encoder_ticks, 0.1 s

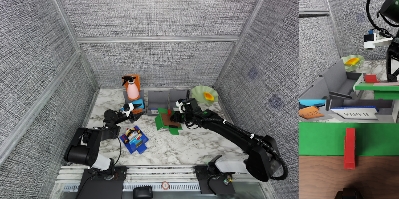R joints 31 74 54 -29 -15 34, 280 -85 171, 42 54 -73, 17 -84 -52, 12. L joints -9 84 25 75 58 1, 297 111 256, 35 -92 15, -89 -38 -25, 50. Camera -156 56 856, 66 1 -75, -1 -100 -2
2401,2890,2658,1720,1876,2440,12,1946,3002,2335,2902,2710,2056,50

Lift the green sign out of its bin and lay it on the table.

2466,2901,2677,1630,2065,2459,0,1946,3002,2335,2902,2710,2056,50
